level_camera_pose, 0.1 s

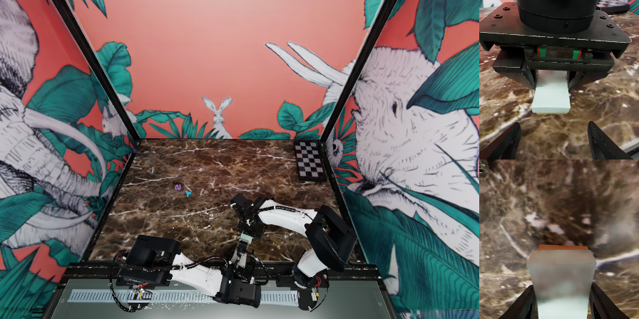R 44 842 290, -9 100 2, 95 9 -31, 50. L 25 823 218, 29 43 85, 94 1 -33, 70. Camera 874, 1 77 64, 100 -1 0
R511711323491600502595509469050 L506706305529543585594501467070

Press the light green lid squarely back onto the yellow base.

R511713324499600501595501468046
